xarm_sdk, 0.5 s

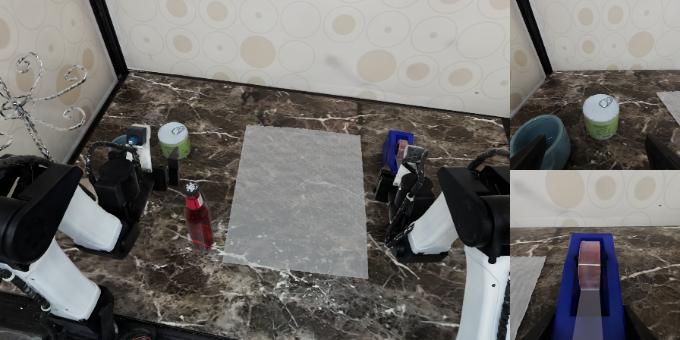R 483 -237 39, 97 -4 -25, -4 -100 0, 59. L 366 315 121, 98 10 -18, 9 -99 -7, 95. Camera -117 0 754, 60 11 -80, 19 -98 1
right.set_servo_cartesian([482.9, -236.8, 38.8, -179.7, -75.6, -2.7])
right.set_gripper_position(523)
left.set_servo_cartesian([366.1, 315.2, 121.2, -159.7, -79.2, -15.1])
left.set_gripper_position(850)

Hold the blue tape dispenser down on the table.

right.set_servo_cartesian([485.3, -234.6, 82.8, -187.6, -77.5, 6.1])
right.set_gripper_position(163)
